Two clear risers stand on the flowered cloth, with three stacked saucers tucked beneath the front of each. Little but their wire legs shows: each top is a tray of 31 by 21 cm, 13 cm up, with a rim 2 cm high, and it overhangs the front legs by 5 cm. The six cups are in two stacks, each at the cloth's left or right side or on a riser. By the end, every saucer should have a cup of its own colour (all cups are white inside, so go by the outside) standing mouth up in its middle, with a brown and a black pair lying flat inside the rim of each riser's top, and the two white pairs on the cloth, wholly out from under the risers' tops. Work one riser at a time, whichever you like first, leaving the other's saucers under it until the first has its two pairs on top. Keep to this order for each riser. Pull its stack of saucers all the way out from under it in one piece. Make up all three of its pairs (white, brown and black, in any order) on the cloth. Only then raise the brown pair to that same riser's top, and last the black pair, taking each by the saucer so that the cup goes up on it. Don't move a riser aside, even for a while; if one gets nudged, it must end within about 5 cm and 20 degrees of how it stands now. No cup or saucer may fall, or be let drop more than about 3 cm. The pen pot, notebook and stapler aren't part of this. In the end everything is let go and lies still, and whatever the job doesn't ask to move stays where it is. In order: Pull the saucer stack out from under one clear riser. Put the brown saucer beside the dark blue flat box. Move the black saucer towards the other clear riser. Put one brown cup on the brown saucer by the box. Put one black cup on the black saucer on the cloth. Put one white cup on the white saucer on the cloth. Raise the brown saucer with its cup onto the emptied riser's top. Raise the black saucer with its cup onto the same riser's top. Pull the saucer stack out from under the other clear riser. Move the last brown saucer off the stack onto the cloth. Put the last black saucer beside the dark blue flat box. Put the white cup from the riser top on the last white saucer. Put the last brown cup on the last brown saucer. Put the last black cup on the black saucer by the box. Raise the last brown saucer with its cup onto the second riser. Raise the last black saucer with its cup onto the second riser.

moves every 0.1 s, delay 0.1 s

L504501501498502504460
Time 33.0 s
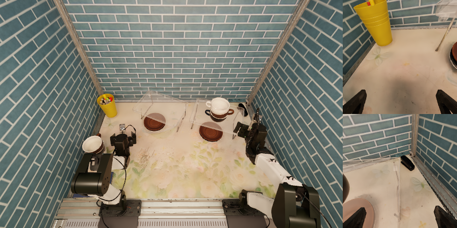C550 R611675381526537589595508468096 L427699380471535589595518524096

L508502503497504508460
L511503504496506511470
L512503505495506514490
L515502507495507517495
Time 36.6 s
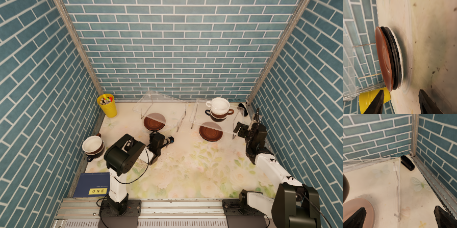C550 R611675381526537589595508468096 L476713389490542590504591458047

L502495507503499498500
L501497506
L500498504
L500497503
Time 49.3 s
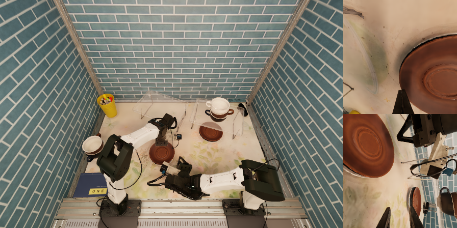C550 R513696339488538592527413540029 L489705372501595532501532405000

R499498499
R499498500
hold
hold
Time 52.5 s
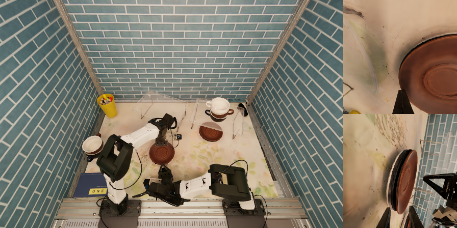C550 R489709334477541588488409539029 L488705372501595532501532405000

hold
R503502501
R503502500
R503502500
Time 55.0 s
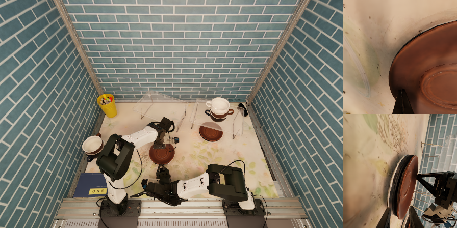C550 R486710334477542588487409540029 L485712370499595530501530405000

R499498501 L495519495495500503500
L496517497495500502500
L496515497496500502500
L496515497496500502500
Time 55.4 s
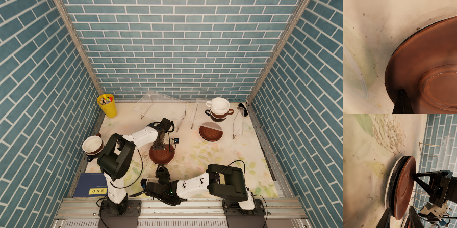C550 R486709334477541588488409539029 L484713370499596529500529404000

L496515497496500502500
L496515497496499502500
L497513497496499501500
L497513497496499501500
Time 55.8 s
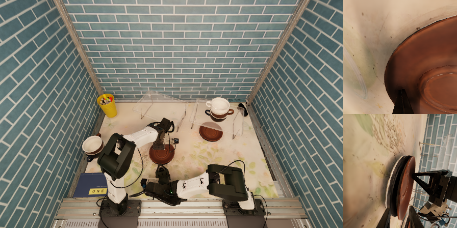C550 R486709334477541588489409539029 L484714370498596529500529404000

L497511496496500501500
L497511496496500501500
R503500506500502500500 L497511496496500501500
R506500511500503500500 L497511496496500501500
R507500514500504500500 L497511496496499501500
R509500516500505500500 L497511496496499501500
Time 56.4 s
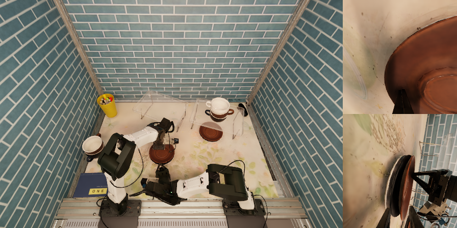C550 R486709335478541589489409540029 L484714370498596529500529404000

R506500512500503500500 L497511496496499501500
R505500509500503500500 L497511496496500501500
R505500508 L497511496496500501500
R505500509500503500500 L497511496496499501500
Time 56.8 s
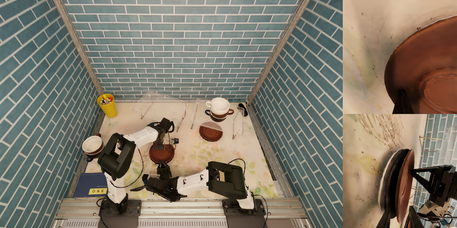C550 R488709339482541589491409540029 L484714370499596529500529404000

R505500508 L497511496496499501500
R505500508 L497511496496499501500
R505500508500502500500 L497511496496500501500
R504500507 L497511496496500501500
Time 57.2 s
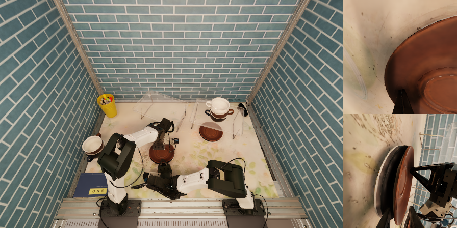C550 R489709341484541590491409540029 L484714370499596529500529404000

R503500505 L497511496496500501500
R502500502 L497511496496499501500
L497511496496499501500
L497511496496499501500
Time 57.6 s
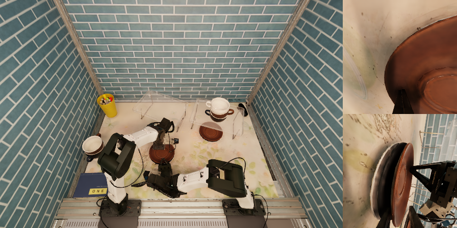C550 R490709342485541590492409540029 L484714370499596529500529404000

L497511496496500501500
L497511496496500501500
L497511496497499501500
L497511496496499501500
L497511496496499501500
L497511496496500501500
R496500502499498500500 L498511497497500501500
R492501504498496501500 L498510498497499501500
R491501506498496501500 L501502502500499500500
R491502506498496501500 L505494507503500498500
R496508499499498500484 L507484510505500497500
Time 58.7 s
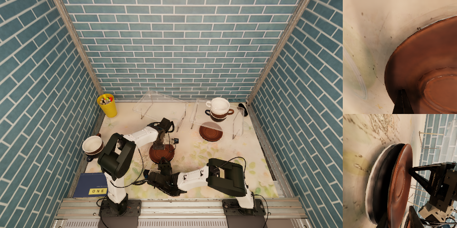C550 R489709344484541589492409541029 L484714370499596529500529404000

R501514493499499500484 L509474514507500495500
R502512493500500500479 L509474514506500496500
R500506495500500502487 L509476513506500496500
R497500497501500503500 L507479509505500496500
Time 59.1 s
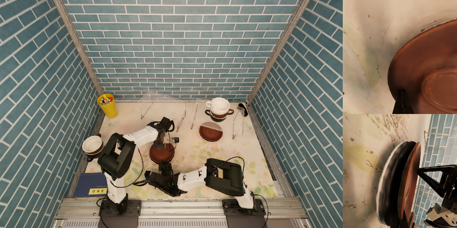C550 R491712344484543589489410542004 L485712372499595530501530405000

R497502496 L505483506504500497500
R497501496 L505483506504500497500
R497501497 L503471502502500498500
R498502497 L500460499501500499500
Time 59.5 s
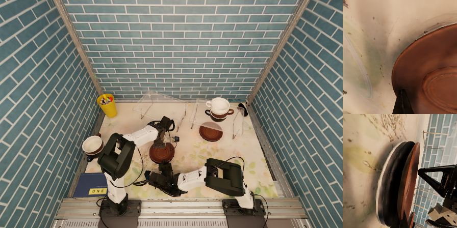C550 R490712344484542589490409541004 L485711372499595531501531405000

R495485500502501505498 L500445497
R493469503505503508498 L498439495
R494465502508503508498 L497442493
R495462502512503508498 L496447492498500501500
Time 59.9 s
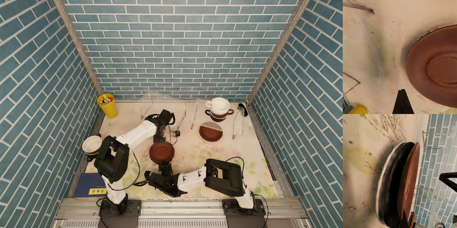C550 R490712344484542589491409541004 L486696374501594533501533406000

R495461502513503508498 L495461490496500502500
R496461502514502507498 L495477490496500502500
R497462501513501506497 L495491491497500502500
R485461504510498506498 L496499492497500501500
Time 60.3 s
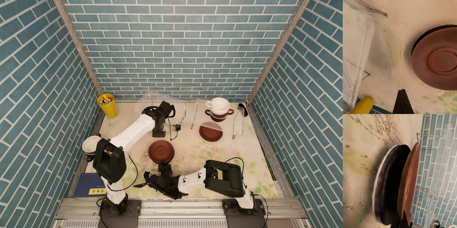C550 R489710343482536592491407535004 L486684373501594533501533406000

R473458507507494507498 L498498496
R462456510505492509498 L499498498
R454455511503489510498 L500497498
R447458511502486510498 L500497499
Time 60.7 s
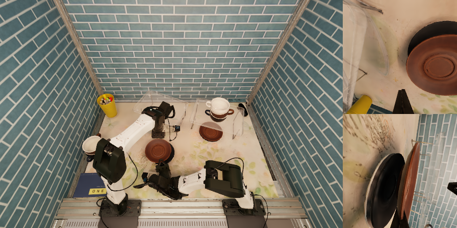C550 R484706343476533591488406531004 L485684372500595531501531405000

R445465511502485508498 L501497499
R447472511502485507498 L501497500
R446476509502483506498 L500497500
R444475508503482507498 L500497500
